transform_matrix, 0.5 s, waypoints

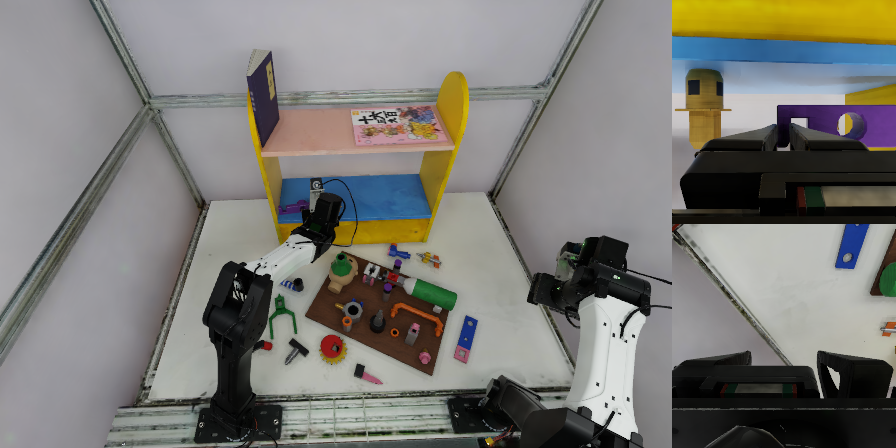R 192 -424 221, 37 -23 -90, 47 88 -3, 65. L 532 108 199, 92 12 -38, -13 99 0, 9. Camera -118 62 877, 65 -1 -76, -3 -100 -2
right matrix: -0.802 0.472 0.366 0.192 0.416 0.881 -0.225 -0.424 -0.429 -0.029 -0.903 0.221; gripper: 0.065
left matrix: -0.377 -0.127 0.918 0.532 -0.044 0.992 0.119 0.108 -0.925 0.005 -0.379 0.199; gripper: 0.009

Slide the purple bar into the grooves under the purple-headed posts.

right matrix: -0.804 -0.119 0.583 0.214 -0.121 0.992 0.035 -0.363 -0.582 -0.042 -0.812 0.241
left matrix: -0.466 0.420 0.779 0.457 0.022 0.886 -0.464 0.076 -0.884 -0.199 -0.422 0.227; gripper: 0.000
